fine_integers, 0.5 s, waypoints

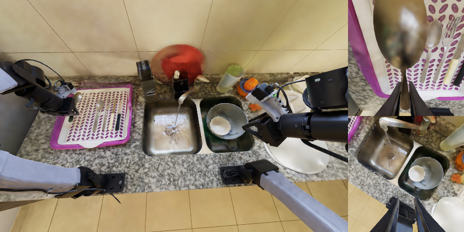R 158 -250 234, 36 24 -90, 52 -86 -2, 32. L 299 454 88, 4 3 -100, 2 -100 -3, 17. Camera 49 12 562, 42 -5 -91, -5 -100 3
15757,-24983,23421,-28311,-7799,-6335,3235,29925,45442,8760,-31108,-329,-696,1681

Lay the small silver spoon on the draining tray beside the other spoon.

15376,-25545,23663,-28593,-7821,-6282,3372,28358,45144,5325,-31832,-84,520,0
